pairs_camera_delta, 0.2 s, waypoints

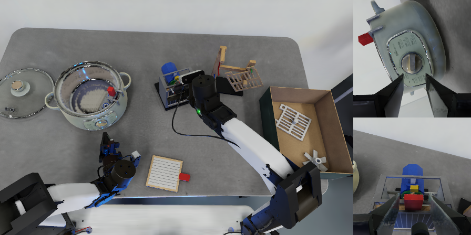R 22 -121 790, -36 -52 77, 92 -32 22, 38. L -246 70 793, -37 -76 54, -28 64 72, 29. Camera 852, 6 -42 -90

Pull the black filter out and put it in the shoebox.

R: position x=-1 y=+1 z=+2 rotation rx=-0.1 ry=+0.0 rz=+0.0 grip=-38 | L: position x=+0 y=+0 z=+0 grip=+1
